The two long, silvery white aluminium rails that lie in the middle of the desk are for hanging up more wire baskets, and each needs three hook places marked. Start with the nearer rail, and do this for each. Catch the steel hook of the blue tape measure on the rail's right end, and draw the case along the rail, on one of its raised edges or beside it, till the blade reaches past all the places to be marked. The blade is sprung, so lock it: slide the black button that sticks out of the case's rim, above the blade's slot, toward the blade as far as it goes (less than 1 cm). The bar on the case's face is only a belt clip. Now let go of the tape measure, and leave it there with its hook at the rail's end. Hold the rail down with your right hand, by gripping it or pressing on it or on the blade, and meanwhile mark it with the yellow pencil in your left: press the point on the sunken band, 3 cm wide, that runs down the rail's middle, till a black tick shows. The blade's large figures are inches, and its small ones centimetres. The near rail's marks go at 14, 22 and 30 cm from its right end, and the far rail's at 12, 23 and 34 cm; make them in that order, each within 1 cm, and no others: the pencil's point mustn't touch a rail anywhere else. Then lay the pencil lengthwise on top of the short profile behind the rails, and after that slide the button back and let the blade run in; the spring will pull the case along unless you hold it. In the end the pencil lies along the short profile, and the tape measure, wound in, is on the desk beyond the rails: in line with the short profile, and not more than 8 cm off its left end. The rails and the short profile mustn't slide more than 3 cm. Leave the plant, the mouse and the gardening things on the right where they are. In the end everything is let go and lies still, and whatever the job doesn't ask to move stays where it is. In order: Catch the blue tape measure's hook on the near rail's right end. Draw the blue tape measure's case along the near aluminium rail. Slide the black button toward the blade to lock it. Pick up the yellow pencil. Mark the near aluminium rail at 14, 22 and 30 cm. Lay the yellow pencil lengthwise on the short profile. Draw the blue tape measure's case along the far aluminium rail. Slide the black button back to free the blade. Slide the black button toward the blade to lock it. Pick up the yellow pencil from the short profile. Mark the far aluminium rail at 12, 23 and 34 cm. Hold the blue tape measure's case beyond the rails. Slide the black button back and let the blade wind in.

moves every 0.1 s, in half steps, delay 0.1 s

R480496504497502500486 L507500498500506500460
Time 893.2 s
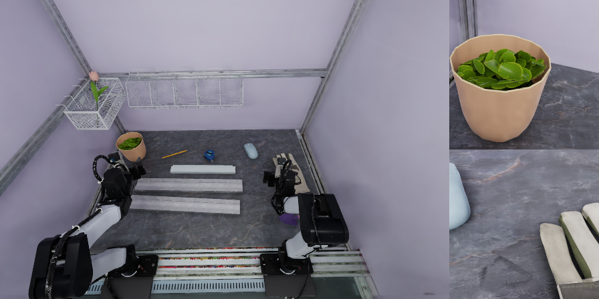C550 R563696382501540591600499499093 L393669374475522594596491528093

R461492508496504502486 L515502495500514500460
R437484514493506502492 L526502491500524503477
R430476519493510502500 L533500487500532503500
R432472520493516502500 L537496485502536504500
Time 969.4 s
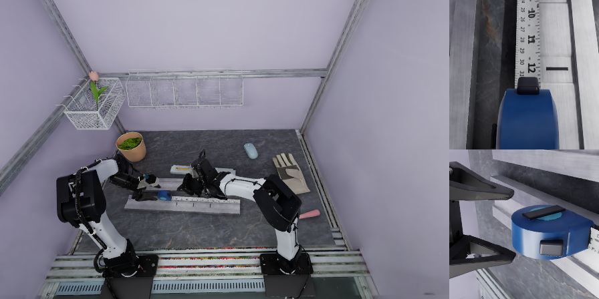C550 R448686347415553505553585497000 L424701349574568498496501400060

L519542503
L512528505
L510522501
L508522497
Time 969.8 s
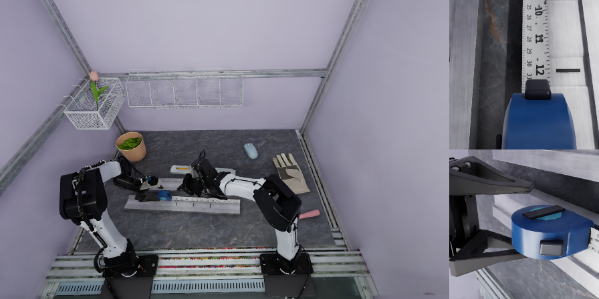C550 R448686347415553505553585497000 L425703350574567499495503400060

L510522495494500498500
L508520494494500498460
L504512495496500499460
L503504500500500500460
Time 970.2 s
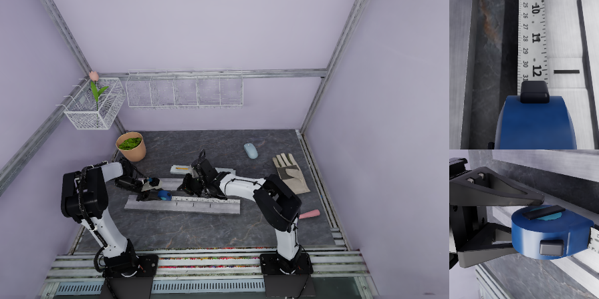C550 R448686347415553505553585497000 L426705349575566497495501400028

L500502500500500500472
L500502500499500502472
L500502500500500503472
L503496500
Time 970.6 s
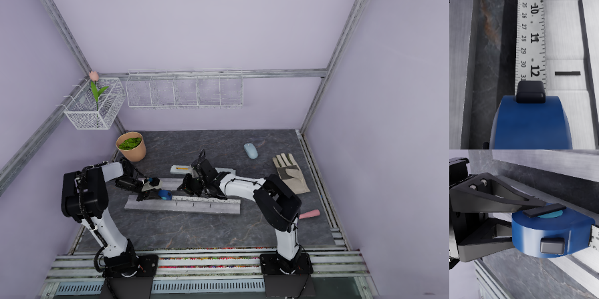C550 R448686347415553505553585497000 L427705349575566497496501400028

L506490500
L511462496500502497490
L515434495500502494490
L512420495501500493490
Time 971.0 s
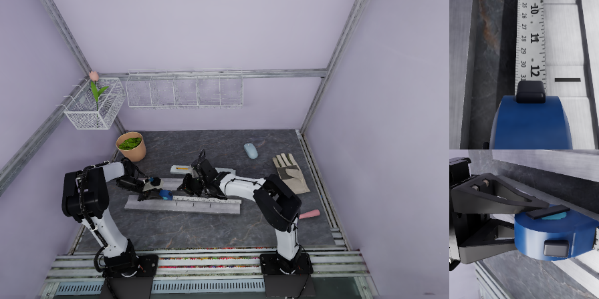C550 R448686347415553505553585497000 L428705348576565495495499400028

L510410501505500491490
L507426501505498491490
L507444498502498491490
L505458497501498493490
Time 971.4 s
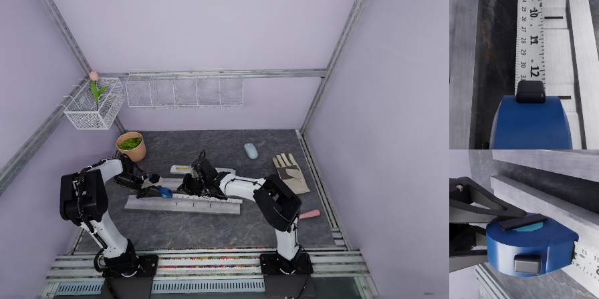C550 R448686347415553505553585497000 L429698348576564495495499400028

L504462501504498493490
L505462504505498494490
L503464505507498495490
L503468505507498495490
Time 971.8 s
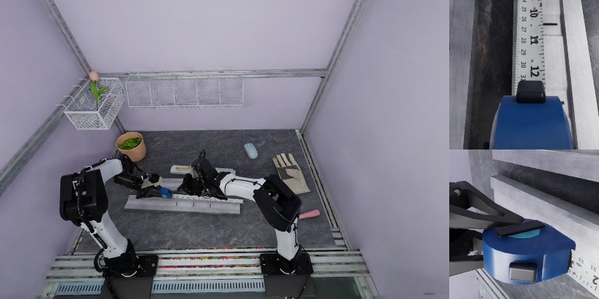C550 R448686347415553505553585497000 L429697348577563495495498400028

L502476504505500497490
L502488501
hold
hold
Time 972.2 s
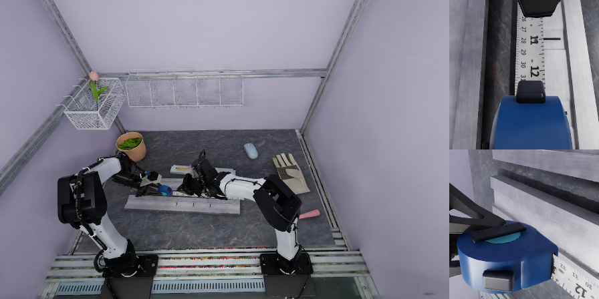C550 R448686347415553505553585497000 L430693349578562496495500400028

hold
L497504500
hold
hold
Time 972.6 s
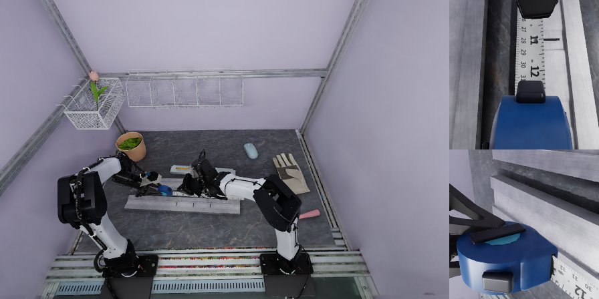C550 R448686347415553505553585497000 L430693348578562496495501400028

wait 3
R492508501
R482516503
R468528506
R455538508
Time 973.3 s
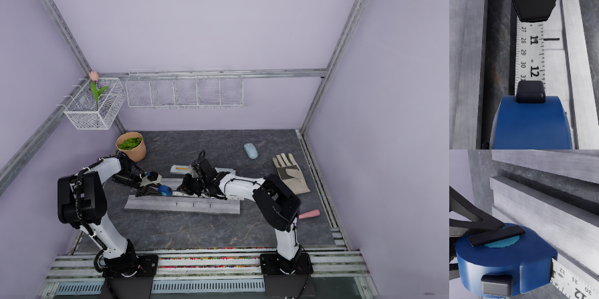C550 R446688348416553504553585497000 L430693348578562496495501400028

R463528505
R475514504
R488498505
R489494506
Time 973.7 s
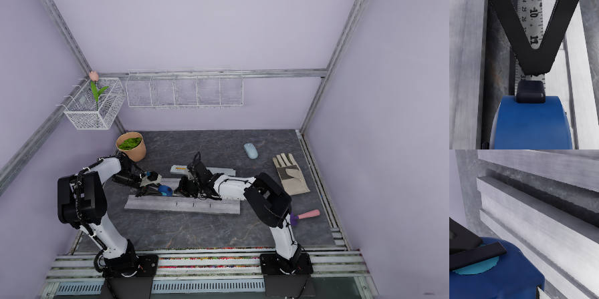C550 R443692348416554503554584497000 L430693348578562496495501400028

R490496505
R490498505
R492498503
R493500502
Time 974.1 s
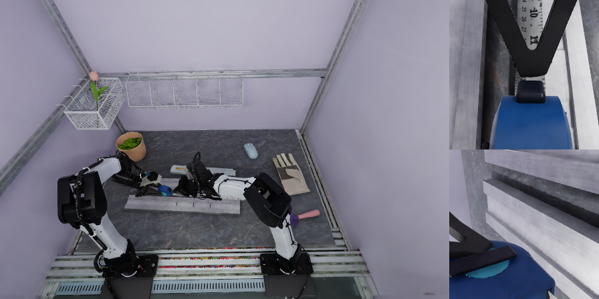C550 R442691348415553504553585497000 L430693348578562496495501400028

R489488501
R480476501
R476466500
R472458499
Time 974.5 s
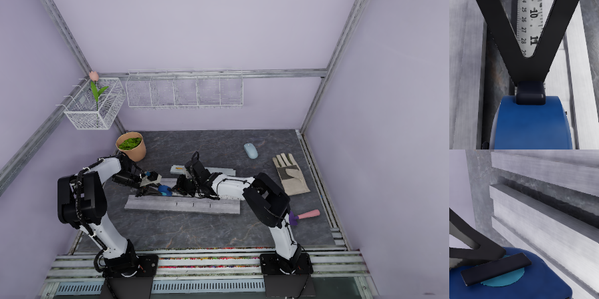C550 R440690349416554505553584496000 L430693349578562496495501400028

R476460497
R481464497502496504500
R484466497503494508500
R486466495505494510500
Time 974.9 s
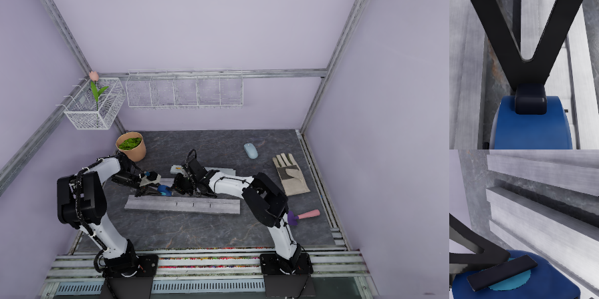C550 R439689349418557505557582494000 L429693349578562497495501400028

R484466497506494511500
R484466497506494511500
R484466497506494511500
R486466495505494510500
R488466495505494510500
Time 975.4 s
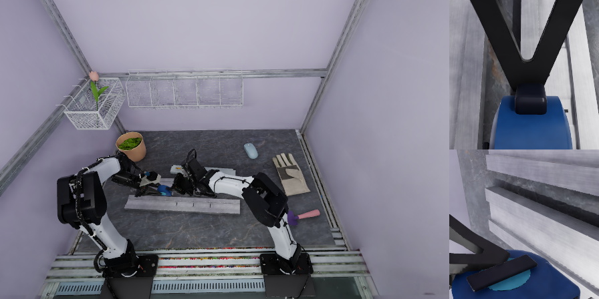C550 R439689349418558505557582494000 L429693349578562497495501400028

R491466495506494511500
R502466494506494511500
R514464493506496511500
R522464490505496510500
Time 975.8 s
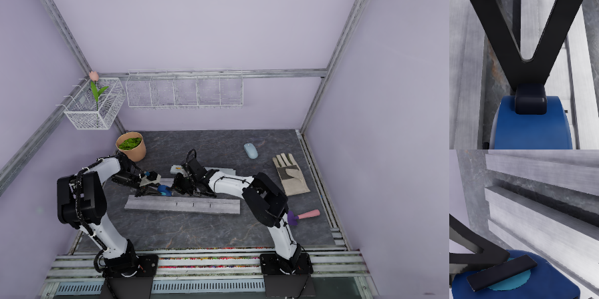C550 R439689349418558505557582494000 L429693349578562497495501400028

R528462490504496511500
R528464493503496508500
R528468495503498508500
R534482498
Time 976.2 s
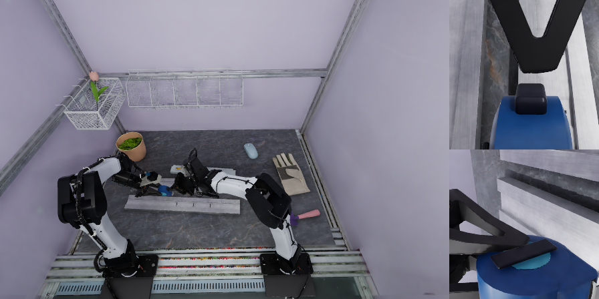C550 R439684348415552503552585498000 L430694348578562496495500400028

R547516498497504492500 L499496502
R554544497492506485500 L499494502
R552554498490506481500 L499494502
R548552500492508482500 L499494502
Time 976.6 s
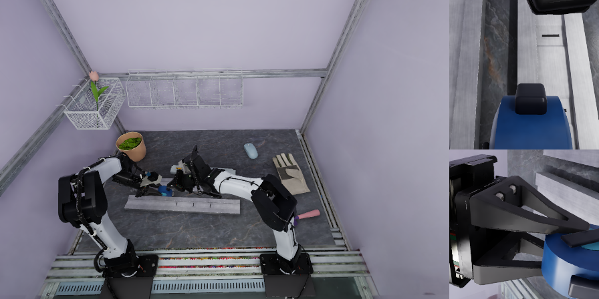C550 R440678347412547503547588502000 L430694349578563496494500400028

R544546501492508482500 L500494500
R543546500492508482500 L500494500
R541546502492508482500 L500494500
R541546502492508482500 L500494500
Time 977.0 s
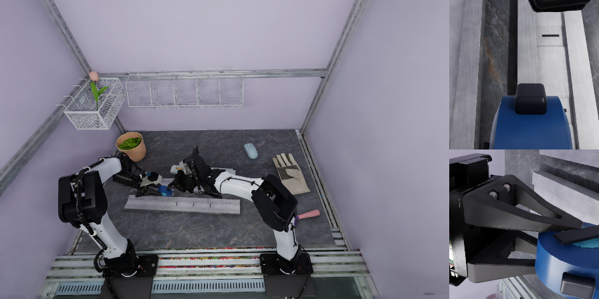C550 R440678347412547503547588502000 L430694349578563496494500400028

R537544503492508485500 L503494500
R527534503493506486500 L503494500
R516522500495504490500 L503494500
R506508500 L500496500
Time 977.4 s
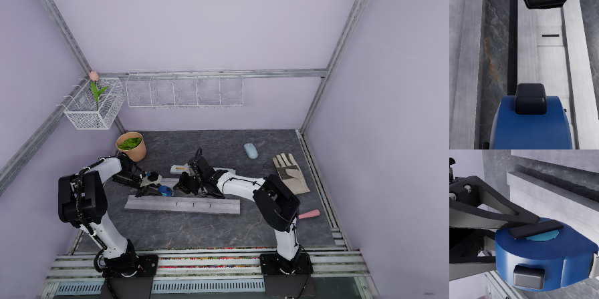C550 R445683347415553504553585498000 L430694349578563496494500400028

L500496500
L500496500
R497496500
R497496500
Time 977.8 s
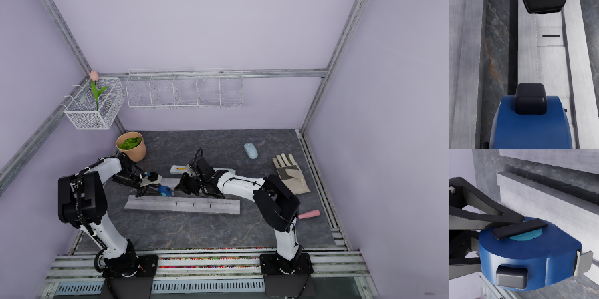C550 R445684347416554503554584497000 L430694349578563496494501400028

R497496500
R497496500
R497496500
R499496502
R499496502
R499496502
R514498505 L503500500
R532500507
R559504512500502503500 L517498502
R579508513 L532498507
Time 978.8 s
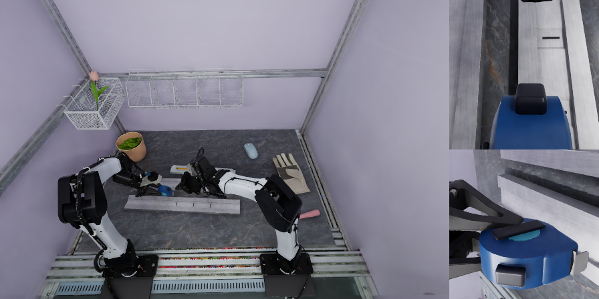C550 R450683348416554505554584496000 L430693349578562496495501400028

R583510512500500503500 L543498509
R580508509502498504500 L563500513502498501490
R580508504500496506500 L575500518500494503490
R580510504500496506500 L585500524502494504490
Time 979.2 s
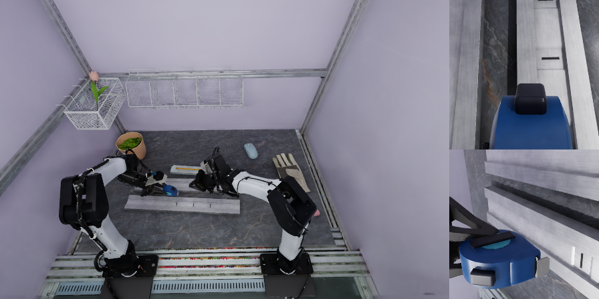C550 R463684352416553508553585494000 L437693348578563494493500400028

R554508499499496504500 L560500526503492503490
R552508498499494504500 L557500532503490503490
R559510496499494504500 L564502533503490503490
R578514497497494503500 L579500535505490504490
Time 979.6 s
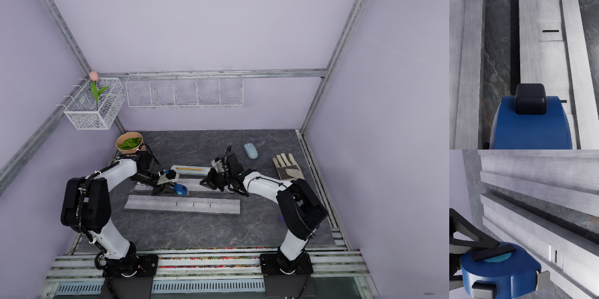C550 R475684354415551510551586495000 L450692350577564494494498400028

R561514498 L563500529506494502490
R556514494496494502500 L560500534507490504490
R562518488495492503500 L563502540508490507490
R579522489493494502500 L578500545509490508490
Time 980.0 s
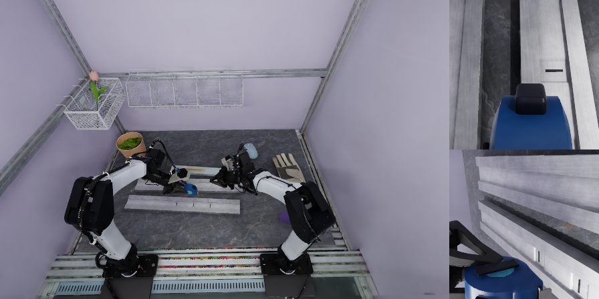C550 R485683357414550513550587495000 L460691350577564492493495400028

R562520490493496502500 L561500540510492506490
R556518488493494502500 L561498551513490506490
R560518483492492503500 L567502557513490506490
R576520487492492503500 L583502563513490506490
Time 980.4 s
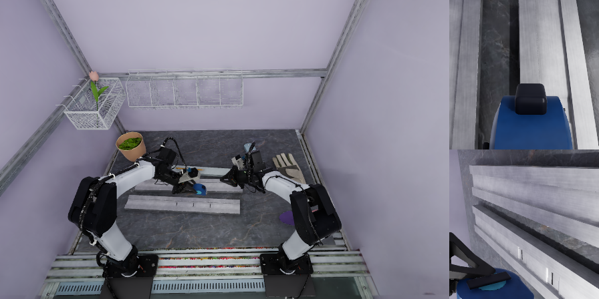C550 R497684360414549515549587495000 L471690350575565492494494400028

R560518486492494503500 L568506552513492506490
R554518481492492503500 L567506554513490506490
R555516480490490505500 L572506558513488506490
R573514487491494508500 L588502564514488505490
